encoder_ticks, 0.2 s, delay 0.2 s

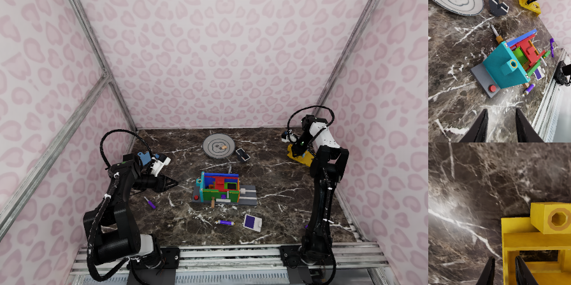R joints -12 141 130 -76 -4 -56, 483 -399 50, 5 5 -100, 69 -72 -1, 20. L joints 16 78 54 -64 55 45, 252 234 166, 24 -78 -57, -58 -59 56, 33. Camera -140 64 874, 66 -1 -75, -2 -100 0
1907,3657,3529,1187,2007,1412,20,2233,2938,2668,1314,2677,2564,33

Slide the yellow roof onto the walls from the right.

1907,3657,3531,1188,2006,1412,0,2233,2938,2668,1314,2677,2564,34
